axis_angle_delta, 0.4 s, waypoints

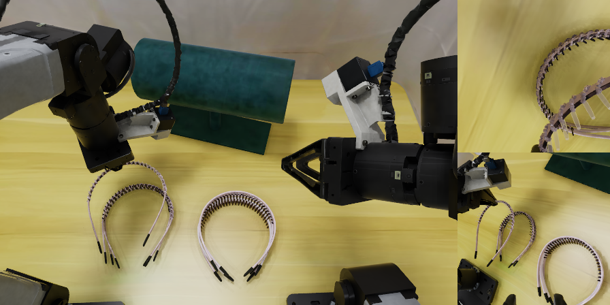R 144 -120 249, 47 62 -63, 32 -78 -53, 26. L 239 152 103, 2 1 -100, -91 -42 -2, 4. Camera -58 -21 592, 54 -4 -84, -4 -100 2

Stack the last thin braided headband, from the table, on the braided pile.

right position: 0.0 0.0 0.0; rotation: -0.42 -0.91 0.05 0.1; gripper: 2.6
left position: 0.0 0.4 -2.8; rotation: 0.05 0.17 0.98 1.6; gripper: 0.0
